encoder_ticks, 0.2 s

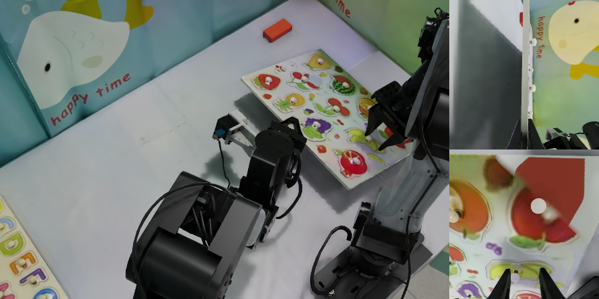R joints -61 90 52 -62 -15 28, 141 -392 48, 15 27 -95, -99 2 -15, 32. L joints -65 129 63 50 -4 -83, 252 -287 59, 46 -84 -28, 1 -31 95, 7. Camera -74 129 827, 40 -32 -86, -63 -78 0
1358,3067,2639,1345,1878,2366,32,1305,3518,2769,2613,2004,1101,7

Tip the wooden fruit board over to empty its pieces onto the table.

1357,3066,2638,1339,1896,2362,20,1307,3519,2769,2621,2000,1100,5
